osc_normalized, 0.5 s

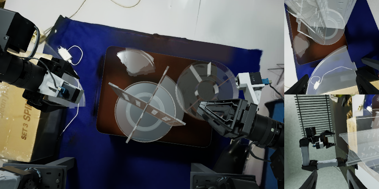R 225 -171 377, 34 92 -20, -13 -17 -98, 51. L 263 159 299, -11 -46 -88, -94 34 -6, 81. Camera 174 -38 835, 16 1 -99, 5 -100 0

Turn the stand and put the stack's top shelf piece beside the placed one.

[-0.194, 0.288, -0.061, -0.036, -0.008, 0.299, -0.07, -0.290, -0.179, 0.164, -0.042, -0.048, -0.046, -0.61]
